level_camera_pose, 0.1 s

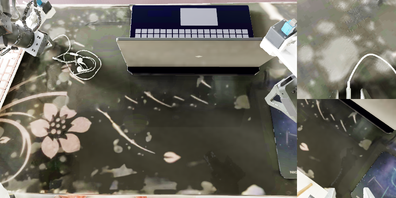R 217 456 239, -26 89 37, 82 1 57, 33. L -321 677 539, 31 83 46, 83 0 -56, 27. Camera 691, -3 89 45, 100 3 0
R554614310474589537582501557033 L420669385531583546583500444027

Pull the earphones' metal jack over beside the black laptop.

L419672384530585544584499445021
